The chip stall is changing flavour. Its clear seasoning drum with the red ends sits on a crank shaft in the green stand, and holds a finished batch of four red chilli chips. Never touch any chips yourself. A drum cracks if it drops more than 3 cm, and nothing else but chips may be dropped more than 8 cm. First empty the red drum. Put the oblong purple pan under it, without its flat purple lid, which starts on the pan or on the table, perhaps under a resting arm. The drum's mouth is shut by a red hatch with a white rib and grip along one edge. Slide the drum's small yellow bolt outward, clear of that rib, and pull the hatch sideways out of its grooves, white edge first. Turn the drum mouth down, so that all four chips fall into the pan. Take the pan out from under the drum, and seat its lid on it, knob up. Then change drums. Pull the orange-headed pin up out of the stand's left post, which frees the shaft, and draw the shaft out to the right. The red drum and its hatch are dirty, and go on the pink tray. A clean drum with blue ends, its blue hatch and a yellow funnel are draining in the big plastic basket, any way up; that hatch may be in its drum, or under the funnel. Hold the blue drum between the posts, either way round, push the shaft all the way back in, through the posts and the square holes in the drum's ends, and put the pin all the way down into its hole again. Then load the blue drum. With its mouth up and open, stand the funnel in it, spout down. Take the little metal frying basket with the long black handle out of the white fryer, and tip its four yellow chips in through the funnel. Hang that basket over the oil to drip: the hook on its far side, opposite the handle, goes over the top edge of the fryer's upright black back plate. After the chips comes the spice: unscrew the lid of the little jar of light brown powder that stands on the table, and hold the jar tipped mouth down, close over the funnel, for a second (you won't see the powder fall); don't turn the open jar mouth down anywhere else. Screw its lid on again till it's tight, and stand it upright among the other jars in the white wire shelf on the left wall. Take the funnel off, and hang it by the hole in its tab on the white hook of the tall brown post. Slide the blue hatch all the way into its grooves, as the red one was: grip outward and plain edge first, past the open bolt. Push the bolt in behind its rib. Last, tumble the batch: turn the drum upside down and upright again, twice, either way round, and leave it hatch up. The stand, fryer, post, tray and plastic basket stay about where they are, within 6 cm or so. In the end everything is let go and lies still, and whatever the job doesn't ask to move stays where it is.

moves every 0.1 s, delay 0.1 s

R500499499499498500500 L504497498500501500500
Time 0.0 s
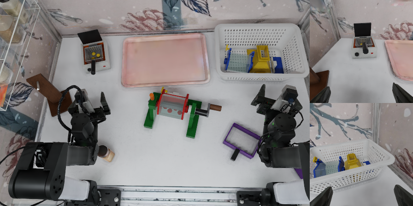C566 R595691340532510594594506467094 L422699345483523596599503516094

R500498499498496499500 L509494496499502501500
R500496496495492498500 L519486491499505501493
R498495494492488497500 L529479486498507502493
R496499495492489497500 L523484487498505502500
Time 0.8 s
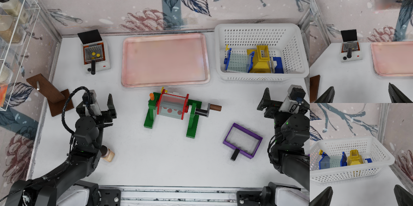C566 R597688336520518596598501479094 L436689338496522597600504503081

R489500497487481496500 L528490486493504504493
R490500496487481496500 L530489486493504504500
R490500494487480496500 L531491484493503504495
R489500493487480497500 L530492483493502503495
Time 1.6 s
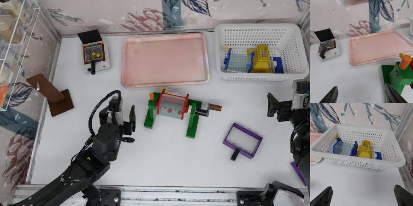C566 R597685334493539592599495509094 L460685326512533594598511483071

R489496490489480497500 L529500484496499500494
R488498489488480497500 L529503484496498500494
R489498488488480498500 L530505485496498499500
R491499490491485499500 L519501491498497499500
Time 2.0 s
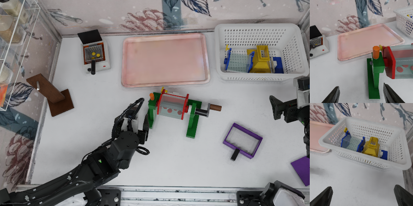C566 R596683332481548586596493526094 L473688319518539590596512476065

R490499489491485499500 L519499491498497498500
R490499488491484499500 L524499490498498498500
R492494489490483499500 L535501485497500498500
R493494490493486500500 L524500490
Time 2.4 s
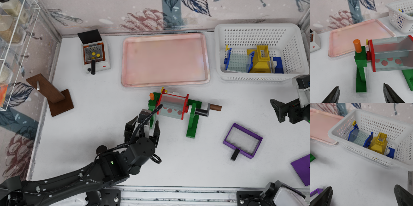C566 R596682330472556578592494538094 L482691314520543588595512472065

R491496489492486500500 L522501490498498498494
R490497487492485500500 L524501489498498498494
R492494488491484500500 L534503485497500499500
R493494489493488501500 L525501490
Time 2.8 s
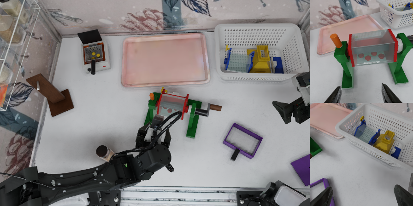C566 R595681328464563569587495549094 L492694309523547585594511468060

R492495488494489501500 L524502490498499499500
R491496487493489502500 L526503489498499499500
R492494489493488502500 L535505485497501499500
R493494492495491502500 L525502489
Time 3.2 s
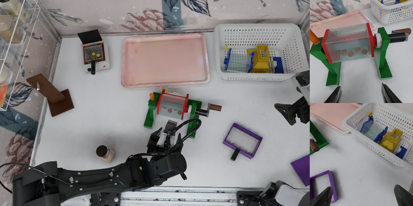C566 R595680327459568561582497558094 L502698304526551582593509465060

R492495491495492502500 L524502489498500500495
R493496491495493502500 L527503488497501500495
R494495493495493502500 L537506484496502500500
R495496494496494502500 L527505488
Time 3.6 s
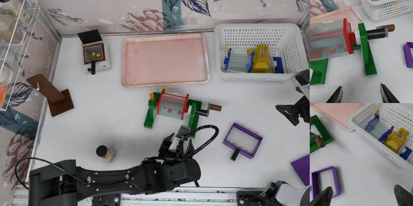C566 R594679325456570556577498563094 L511700300529554579592508461056

R495497493497495502500 L526507487497502500500
R495497493497496502500 L528508485496502501500
R496496494497497502500 L537509482495504501500
R497496496498497502500 L529507485496503501500
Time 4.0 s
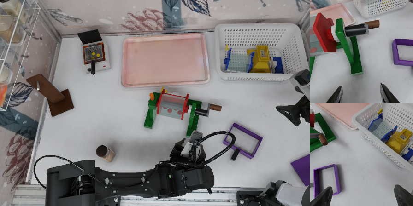C566 R594679325454571553575499567094 L521703295531556576591506458056

R497496497498498502500 L527508485496503501494
R497497497498499502500 L529509484495503501494
R498497497498499502500 L538511481494504501500
R498497497498499502500 L528509484495503501500
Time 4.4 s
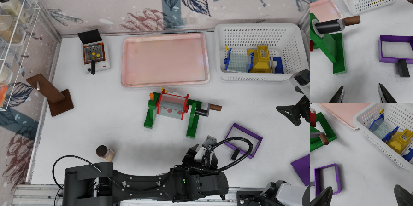C566 R594679325453571552574499567094 L531706291535560572589504454050

R498496497498499502500 L527509484495503502500
R498497498 L527510484495503502500
R498497498 L533511482495504502500
R498497498 L527511483496504502500
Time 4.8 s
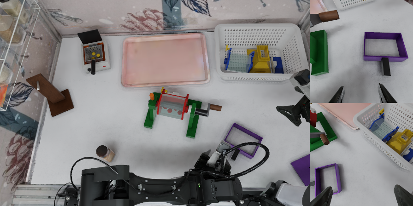C566 R594679324453571552574499568094 L542708286538563568587502450050

R498497498 L521512489497503503500
R498497498 L517512494497502503500
R498497497 L516511497498501502500
R498497497 L513510498
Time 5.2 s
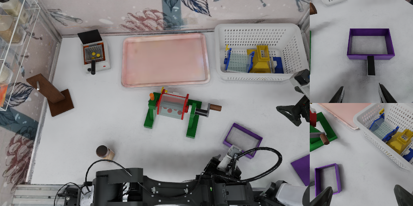C566 R594679325453571552574499568094 L548711282540565565585501447050

R498497498 L510509498499501502500
R498498498 L508506499
R498498498 L507506501
R498498498 L506506504
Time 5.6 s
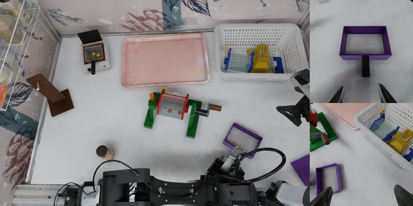C566 R594678324453572551573500568094 L552714282540567563584500446050

R498498498 L506507506
R498498498 L506506506
R498498498 L506503505
R498498498 L504501505
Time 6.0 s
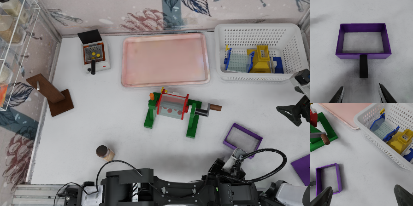C566 R594678324453572551573500568094 L553716282540567562584500446050

R499498499 L503499505
L503500504
L503500504
L502500504
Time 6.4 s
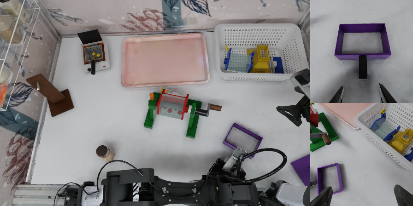C566 R594678324452572550573501568094 L553716282540567562584500446050

L502500504
L502500504
L502500504
L502500504
L502500504
L500500503
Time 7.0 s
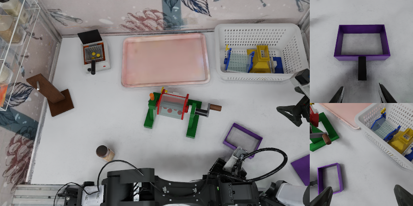C566 R594678324452572550573501568094 L554716282541567562584500446050

L499501502
L498501501
L498501501
L498501501
